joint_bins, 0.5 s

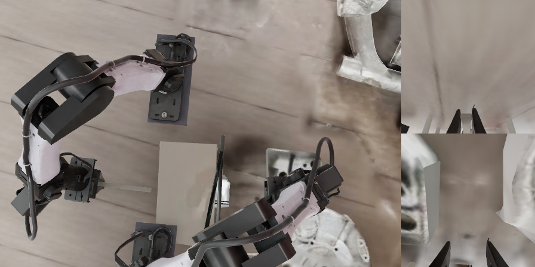R joints 34 126 72 -42 -3 27, 276 -30 40, -12 -1 -99, 12 -99 0, 38. L joints -129 123 64 -43 -15 51, -152 -30 43, 32 -2 -95, 2 100 -2, 11. Camera 105 -73 1089, -2 18 -98, 100 9 0

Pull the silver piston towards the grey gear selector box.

129 128 127 129 129 128 102 117 140 147 120 132 117 11
